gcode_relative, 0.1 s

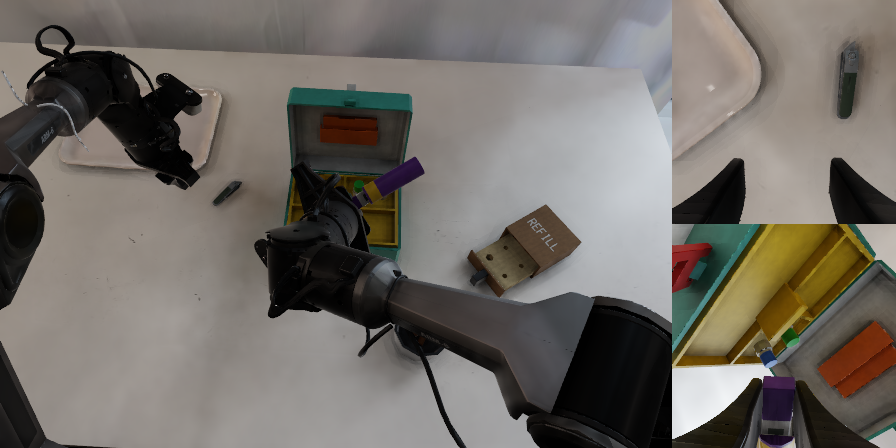R 349 8 138, 71 -20 -68, 65 57 50, 17. L 442 279 77, 14 -8 -99, -60 -80 -2, 47. Camera 6 10 693, 50 2 -87, 5 -100 1

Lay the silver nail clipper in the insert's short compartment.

T1 G91 G1 X1.6 Y5.2 Z-1.1 A2.7 B-0.2 C-2.7 S0.0
T2 G91 G1 X0.0 Y0.0 Z0.0 A0.0 B0.0 C0.0 S48.3
